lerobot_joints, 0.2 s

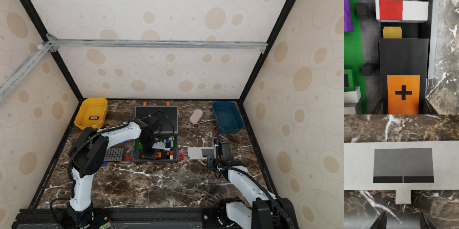R joints 5 62 23 -20 2 4, 250 -289 47, 51 1 -86, 1 -100 -1, 40. L joints -37 119 84 -50 15 51, 297 25 34, -8 -26 -96, -100 0 8, 42. Camera -129 -50 875, 65 -2 -76, -1 -100 2
{"right_j1.pos": 5.2, "right_j2.pos": 62.1, "right_j3.pos": 23.4, "right_j4.pos": -20.1, "right_j5.pos": 2.4, "right_j6.pos": 3.7, "right_grip.pos": 43, "left_j1.pos": -37.4, "left_j2.pos": 118.8, "left_j3.pos": 83.9, "left_j4.pos": -49.7, "left_j5.pos": 14.7, "left_j6.pos": 51.2, "left_grip.pos": 45}

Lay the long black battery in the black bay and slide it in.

{"right_j1.pos": 5.2, "right_j2.pos": 62.1, "right_j3.pos": 23.4, "right_j4.pos": -20.1, "right_j5.pos": 2.4, "right_j6.pos": 3.7, "right_grip.pos": 44, "left_j1.pos": -37.3, "left_j2.pos": 118.9, "left_j3.pos": 83.8, "left_j4.pos": -49.5, "left_j5.pos": 14.6, "left_j6.pos": 51.5, "left_grip.pos": 33}
